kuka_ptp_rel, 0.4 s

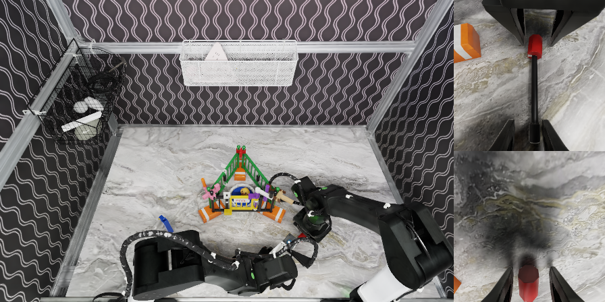R joints 25 93 49 -46 1 74, 230 -200 18, 1 -1 -100, -75 -66 0, 39. L joints -79 109 50 10 -25 -25, 152 -107 23, 54 -50 -68, -69 -72 -2, 31. Camera -125 56 891, 63 1 -78, 0 -100 -1

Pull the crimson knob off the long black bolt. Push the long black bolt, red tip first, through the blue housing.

R: PTP_REL {A1 -0.03, A2 0.00, A3 -0.12, A4 0.09, A5 0.00, A6 -0.04}
R: GRIP(39.6)
L: PTP_REL {A1 0.07, A2 0.05, A3 0.28, A4 -0.38, A5 0.13, A6 0.10}
L: GRIP(31.3)
